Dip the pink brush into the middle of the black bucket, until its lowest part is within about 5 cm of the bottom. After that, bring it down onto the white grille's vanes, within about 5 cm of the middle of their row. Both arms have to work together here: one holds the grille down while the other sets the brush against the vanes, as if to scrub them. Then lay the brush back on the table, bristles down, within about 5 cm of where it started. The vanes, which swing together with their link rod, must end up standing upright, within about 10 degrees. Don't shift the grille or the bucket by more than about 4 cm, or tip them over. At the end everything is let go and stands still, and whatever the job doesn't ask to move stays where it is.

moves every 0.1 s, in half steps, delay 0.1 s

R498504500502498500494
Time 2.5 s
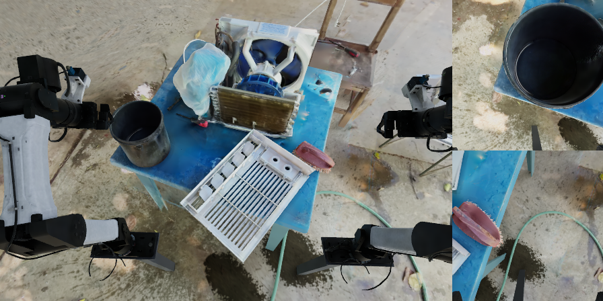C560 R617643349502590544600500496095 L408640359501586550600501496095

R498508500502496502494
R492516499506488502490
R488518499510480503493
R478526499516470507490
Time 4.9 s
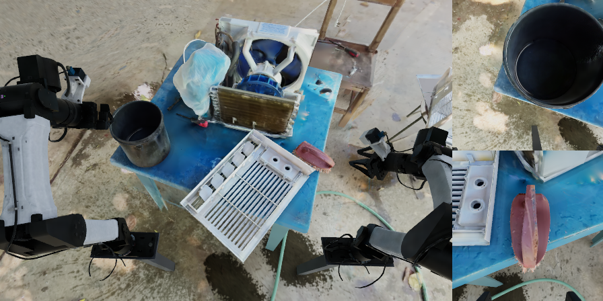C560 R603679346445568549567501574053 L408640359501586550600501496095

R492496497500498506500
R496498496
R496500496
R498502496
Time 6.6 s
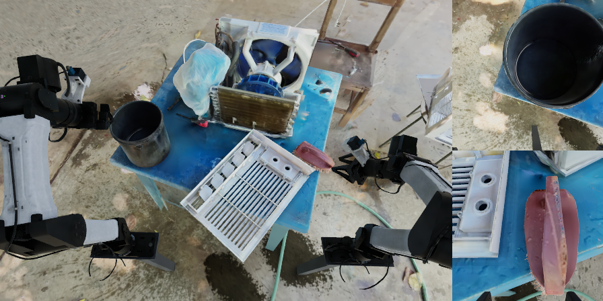C560 R594695349439566545565509575053 L408640359501586550600501496095

R493546573513514489500
R496530564513512491500
R497528550507512492500
R503514544507510492500
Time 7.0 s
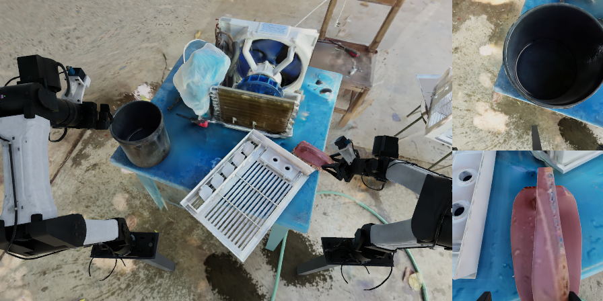C560 R590704355441566546567508574053 L408640359501586550600501496095

R504506538509508491500
R508502530510508493500
R507500524508508494500
R507500520506506494500
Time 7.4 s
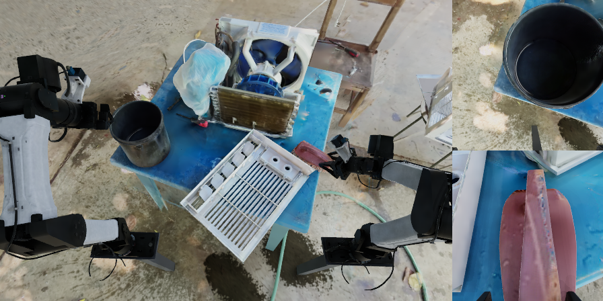C560 R589705358442566548568506573053 L408640359501586550600501496095

R507500518504506494500
R509500515504504494500
R509500515504504494500
R507500514504504496500
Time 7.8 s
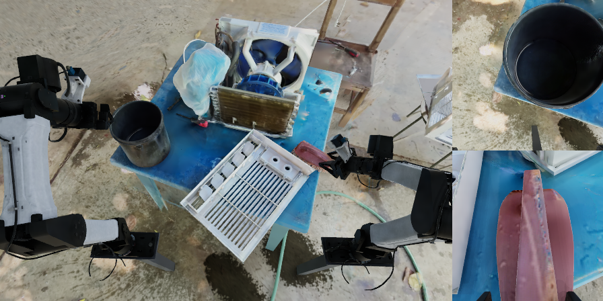C560 R590706358443566549569505572053 L408640359501586550600501496095

R505498512
R503496510
R502498506
hold
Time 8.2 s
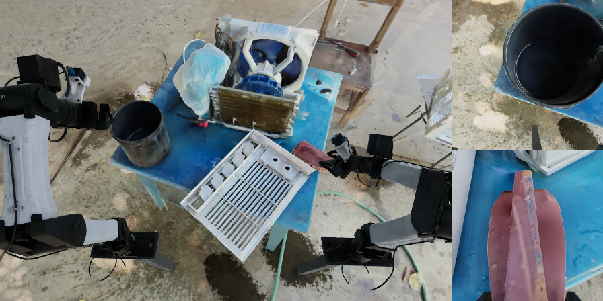C560 R590706360445566551570503571053 L408640359501586550600501496095

hold
R500496502
R500496502
R500496502
R500496502
R500496502
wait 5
R500500498500500500460 L506500498500502500500
R500498498500500500460 L512502497502506498500
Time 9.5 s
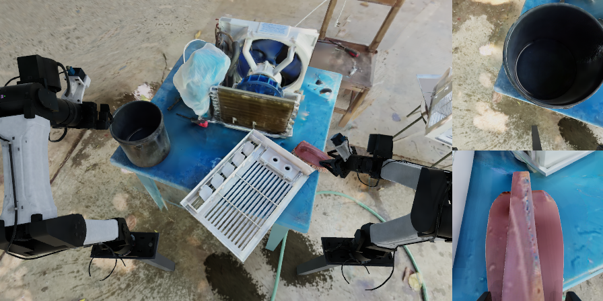C560 R590706360445566551570503571044 L408640359501586550600501496095

R500494500500500500465 L528504492504512496493
R500490500500500500479 L543504487508518494493
R500472500500498500480 L569502480511530489492
R502456502502496500480 L583500475517536487500
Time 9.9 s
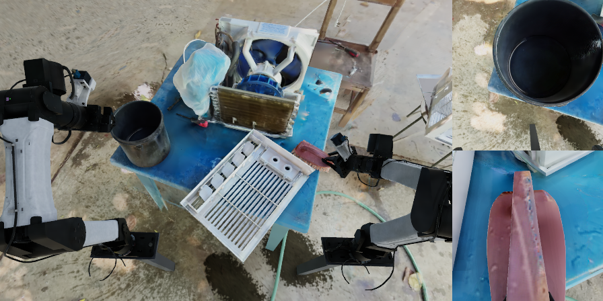C560 R590705360445567551570503571021 L412642357505586550600500492087

R502426504504494500480 L604502471519546485494
R502408506504492502490 L618504471521554481500
R488394495502484504490 L634504470525560478494
R475392482500478506490 L642504469527564476500
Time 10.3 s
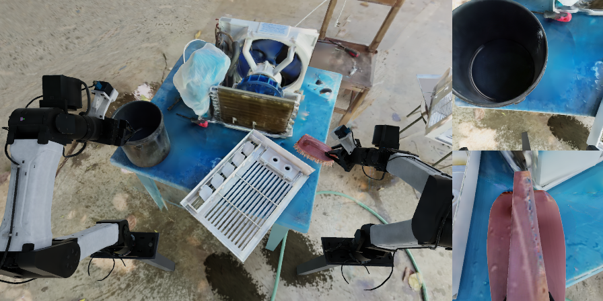C560 R591695363445567551569501573021 L428645352523582552595494468080

R447402461499468510490 L646502467528566474494
R429412446497462512490 L646498469528564472500
R400430432497452514490 L646498471528564470495
R383440423499448516490 L648496471528564470500
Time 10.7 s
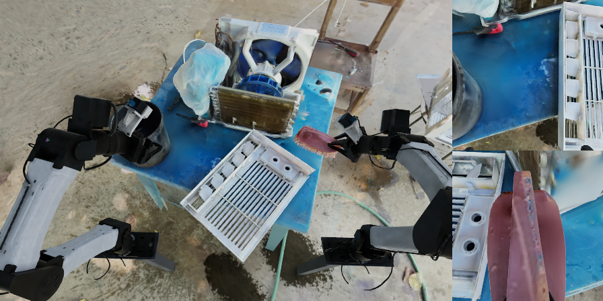C560 R588681362440565547562500579021 L448649345546575548580489440074

R373450418501444518490 L648494471530562468494
R371456418501444518490 L650490469530562466495
R371460422503444520490 L644486471530560466494
R371462424505444520490 L641484473528558466500
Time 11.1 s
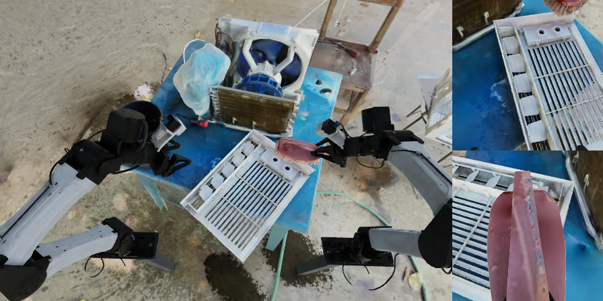C560 R566674349426563524534505594021 L473654337571563532549488414066

R377466429507448520490 L625484478526552468494
R386468437507452520490 L613484477526548470500
R403468454507460520490 L591478480524540474494
R420472467505468518490 L577476483523536477500
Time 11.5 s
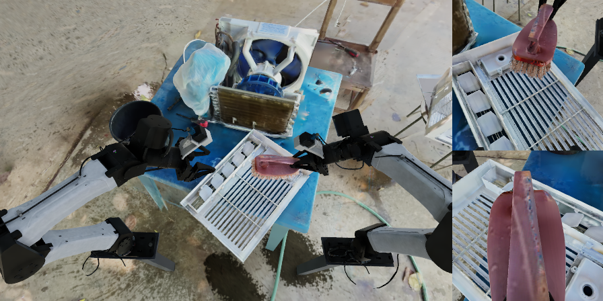C560 R547672337419558503506505600021 L491657333583553516524491403059

R441476480503476516490 L555476489517528481494
R457478487503484514490 L539480490513522485500
R474478494503490512490 L523482491509514487500
R482480497503494512490 L515482491507510490500
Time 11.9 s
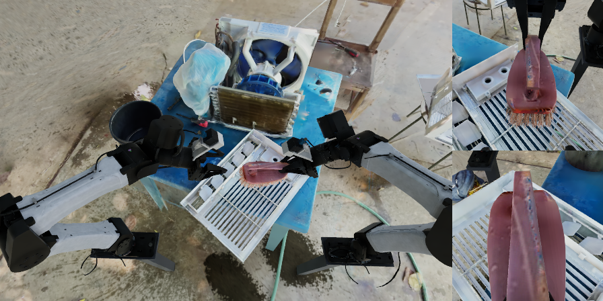C560 R540671334418556494495504600021 L499657332588547510513495401052

R486480499501494512490 L510486493506508494500
R488482499501494510490 L508490494506506496500
R488482499501494510490 L506492494504506496500
R490484499501494510490 L506492496504506496500
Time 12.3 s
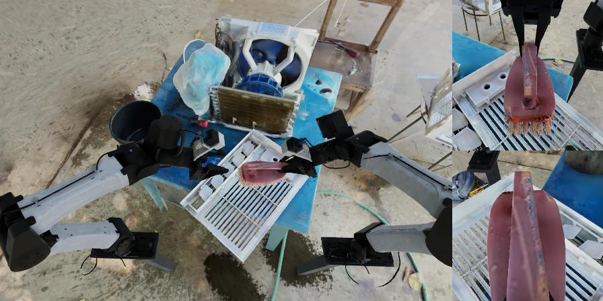C560 R539671334417555494494503600021 L500655331589545508511497401052

R492486499500496508490 L502496498
R494490498500496506490 L502498498
R496494498
hold
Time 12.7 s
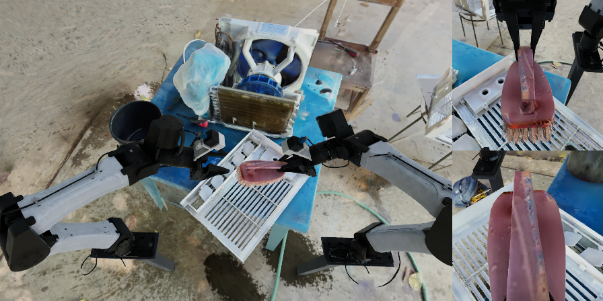C560 R538669333415552492492503600021 L501654330590543507508499400052

hold
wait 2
L506504502
L512506501500498500500
L532512502502496498500
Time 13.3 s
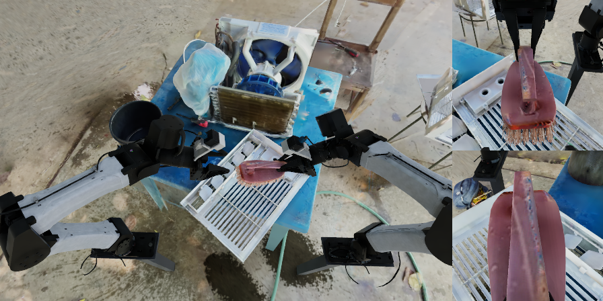C560 R537669333415552492492503600021 L501654330590543507508499400052

L548514503502492496500
L565520508504488494500
L573518515504484494500
L571514522505484492500
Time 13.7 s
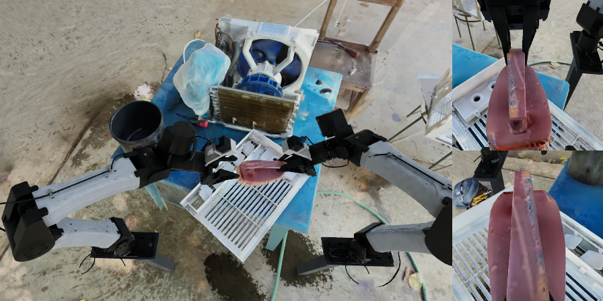C560 R537669333415552492492503600021 L508658328590543505506499400052

L568508526505484492500
L554496529505486490500
L546488525505488490500
L534476524505490490500
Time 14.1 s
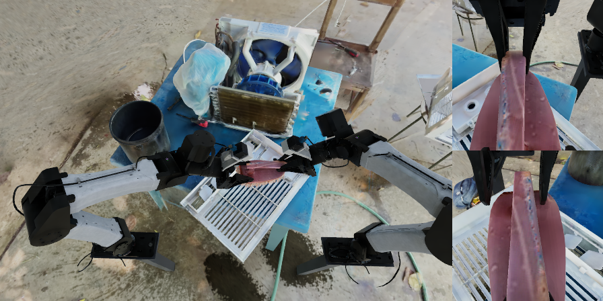C560 R537669333415552492492503600021 L518665329590544508509499400052

L527470520505492490500
L519466517503492492500
L513468513503494492500
L511472511502494494500
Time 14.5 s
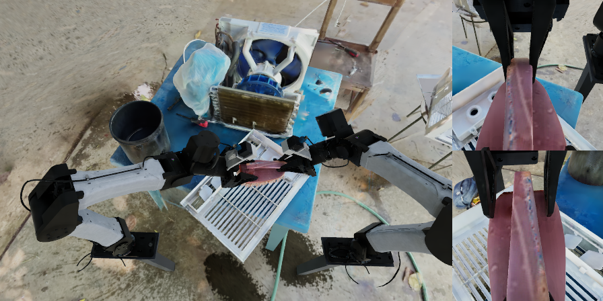C560 R537669333415552492492503600021 L521666330590542510511501401052

L509476511502494494500
L509476511502494494500
L507480510502496496500
L504488506
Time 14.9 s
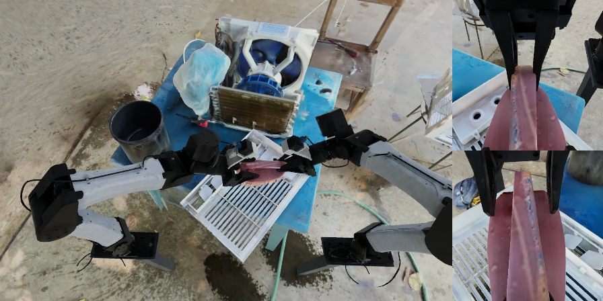C560 R537669333415552492492503600021 L522664331591540512512501401052

L502496502
hold
hold
hold
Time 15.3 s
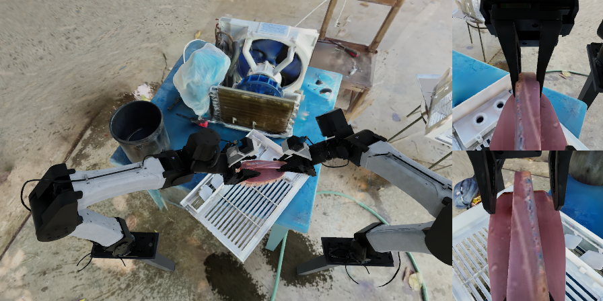C560 R537669333415552492492503600021 L523662332591539513513501401052

hold
L500502500500500500460
L500502500500500500460
L500502500500500500468
L500500500500500500485
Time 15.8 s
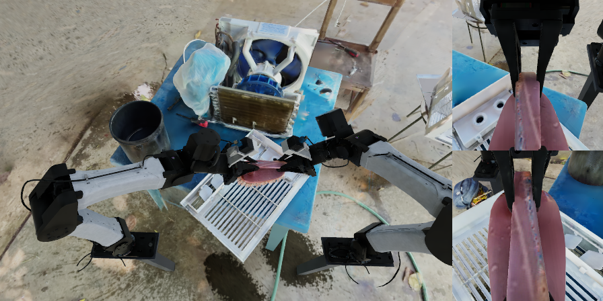C560 R537669333415552492492503600021 L523662332591539513513501401015

L500500500500500500487
L500500500500500500487
L500500500500500500487
hold
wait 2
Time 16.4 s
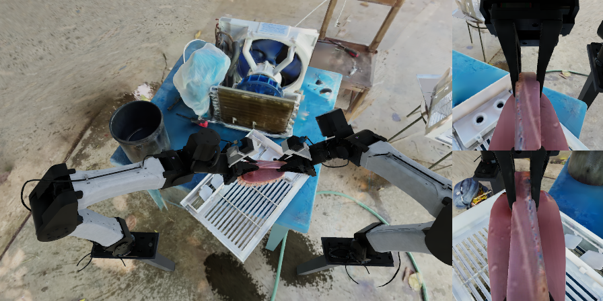C560 R537669333415552492492503600021 L523662332591539513513501401013

hold
hold
hold
hold
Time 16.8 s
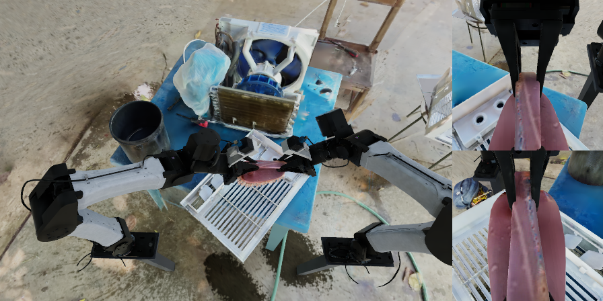C560 R537669333415552492492503600021 L523662332591539513513501401013

hold
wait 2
R500502500500502500532
R500502500500502500532
R500502500500500500526
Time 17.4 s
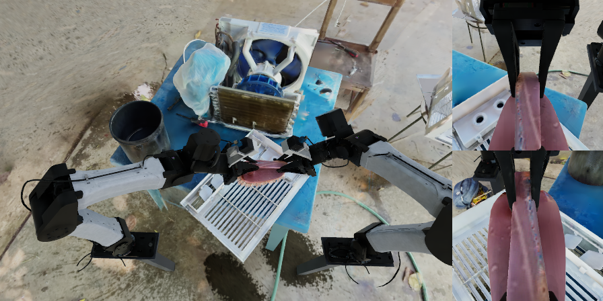C560 R537669333415552492492503600025 L523663332591539513513501401013

hold
L500494500
L500494500
L500494500
R508496501 L500494500
R516492501 L500494500
R532486502500502498500 L494492498
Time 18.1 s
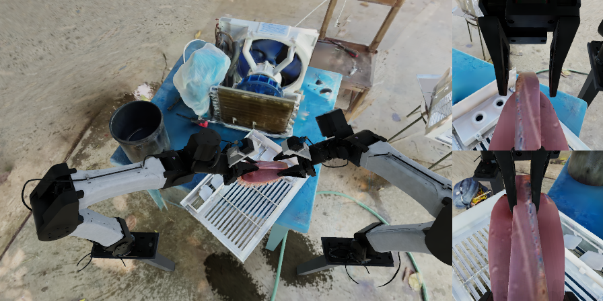C560 R537669333415552491492503600051 L523663332591540513513501401013

R544476503500504498500 L488490497
R550474505500512494500 L470482500
R550474505500516492500 L454472501500498502490
R542494503497526484500 L430460506500498506490
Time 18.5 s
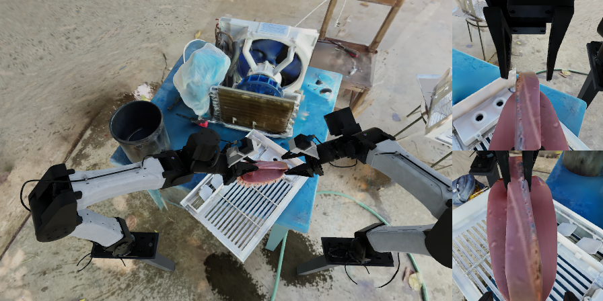C560 R544668334416554495496504600051 L522662332591540513514501401013

R539514508497536478500 L415456517501496510490
R523544509492548470500 L402448532501494516490
R511570513490558467500 L396436539503494520490
R495582520490564463484 L393426545503494524490
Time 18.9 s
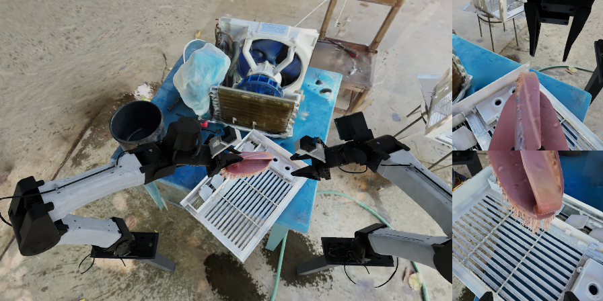C560 R549669334421561506510503599051 L511656336589542517519502402013

R492582533492572462484 L391430545502494530490
R493574543498574466474 L386442543498494534490
R495566546500574470482 L384456541496494538490
R497556548502568474478 L382482541493492543490
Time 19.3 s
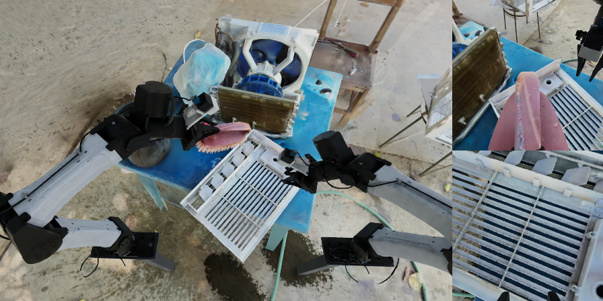C560 R545685331441578520537504593024 L493636350582549530529511405013

R497548544503560478487 L380500540489490547490
R500532538505548486489 L374514536489486551490
R502520532505536492500 L368520538489482553490
R504508528506526496500 L360528539492478557490
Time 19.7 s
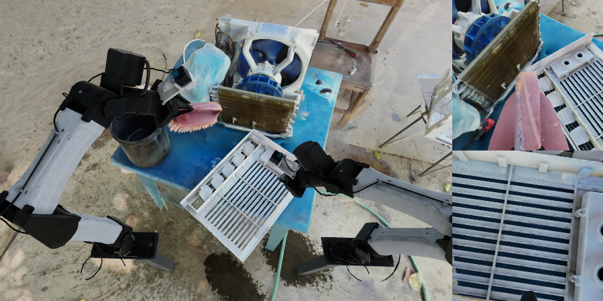C560 R544692333456585530555499583000 L477629360570560538536517408013

R503502524506516498500 L354534541492476559490
R501500518504510500500 L352536543494474561490
R499500514504508500500 L351532545494474563490
R499500514504506500500 L358528543494474559490
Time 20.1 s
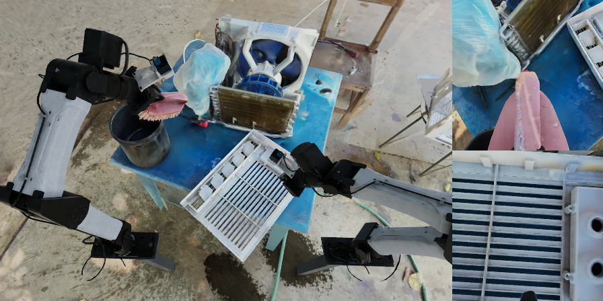C560 R545693335460585534562497579000 L453629371543576549545530416013

R499500512504506500500 L364526543495476556490
R497500510 L384524531493480549490
R496498506 L399522524495482540490
R498498504 L427516515494488530490
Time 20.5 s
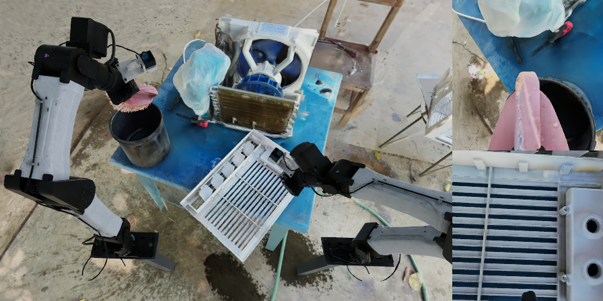C560 R545694336461585536564496577000 L435631380517582555547542423013

L446514505493492522490
L466512500493496516490
L478512495493498510490
L484514493492498506490
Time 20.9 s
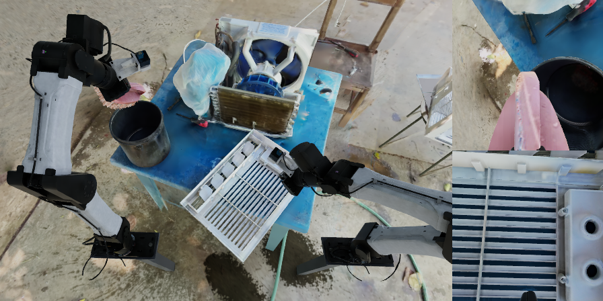C560 R545694337461585537564496577000 L428631382506583556546547425013

L486512493492498504490
L488512493492498504490
L488512495492498504490
L490510495494498502490
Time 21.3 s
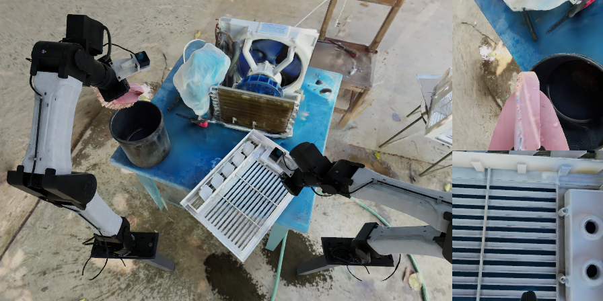C560 R545694337461585537564496577000 L427631382505583555546547425013

L494508496
L498504496
L500504498
hold
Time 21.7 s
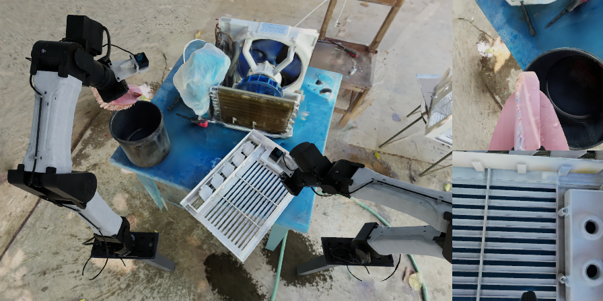C560 R545694337461585537564496577000 L426633382504584553546546424013

hold
L500510500496502500490
L500516500494502500490
L498538504486500501490
L497558508478500501490
L497588514468500502490
L495606516462500502490
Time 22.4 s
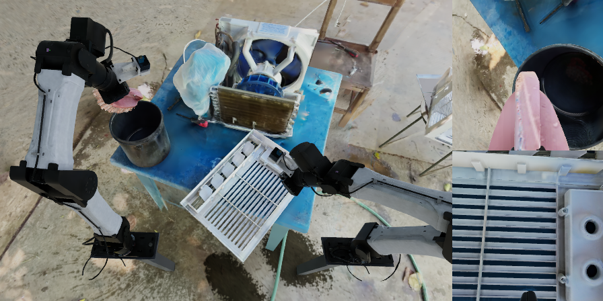C560 R545694337461585537564496577000 L425637382503587548546542422013

L499616516458500501490
L501618516456502501490
L507620512458502501490
L512622507458502499490
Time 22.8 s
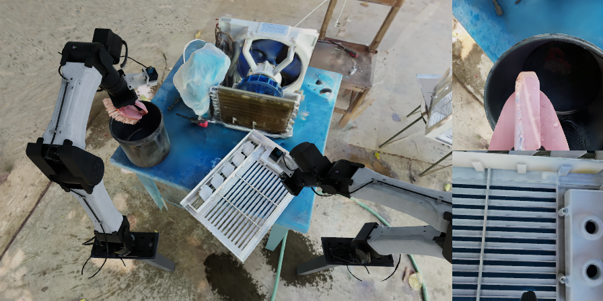C560 R545694337461585537564496577000 L425655387500596529545526415013

L514618501460500498490
L518612501464500498490
L520598497468500498490
L518584493474500498490
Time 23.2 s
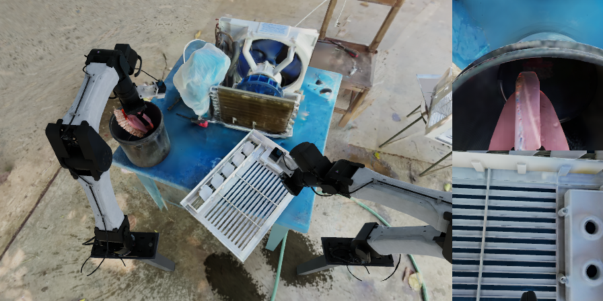C560 R544694337461585537564496577000 L425673389499599510545510411013

L515560491480500497490
L517542487484500497490
L515526487488498497490
L515518485490498497490
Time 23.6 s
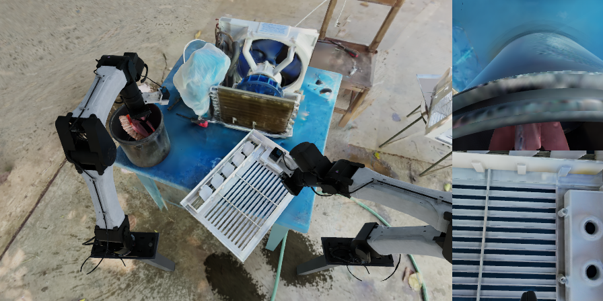C560 R544693337461584537564496577000 L425682389498600504545504411013

L513508483492498497490
L511500483494500496490
L511482483498500496490
L509462481504500496490
L505430480512500495490
L503398478522500495490
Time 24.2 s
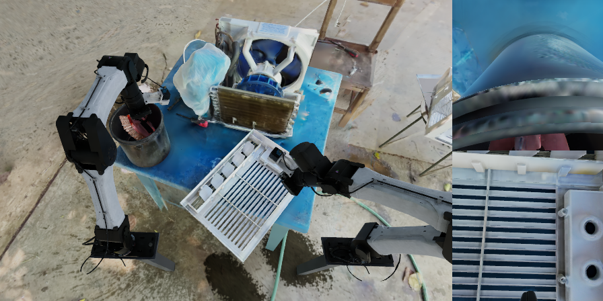C560 R544693337461584537564496577000 L425682390499600504545504411013

L500368474530500494490
L500352472536500494490
R500506498 L498354468538500494490
R500510498 L498360468538502496490
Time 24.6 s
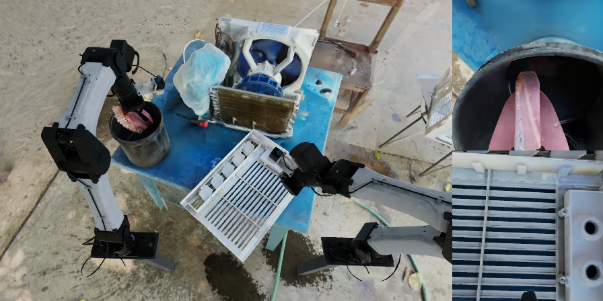C560 R544693337461584537564496577000 L425667389500598518545516412013

R498526498 L502370470538500494490
R496540498500498500500 L506374474538500492490
R494564496 L524392472533498486490
R494580492498496498500 L542404469529496478490
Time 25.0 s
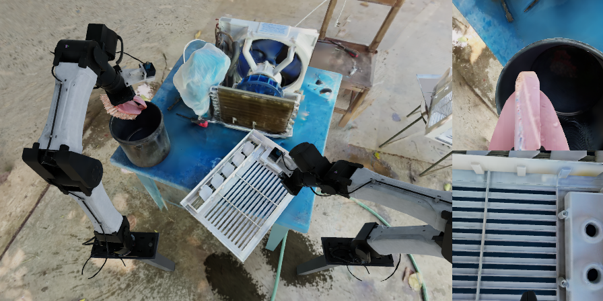C560 R544695337461584537564496577000 L425645386502592540546535418013

R492582493 L570430462520492465490
R486576495502496504500 L593446456515490453490
R486564499504496506500 L615468451506486441490
R488554499504496506500 L627484448500484432490
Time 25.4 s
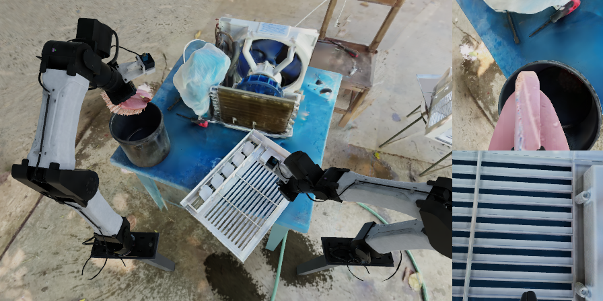C560 R544708336463586535563496577000 L433636380512587548553535423013

R488542501504498506500 L637492449495482426490
R490534501504498506500 L641492453495480422490
R494530496 L640496457497480420490
R498530494 L636498461499478420490
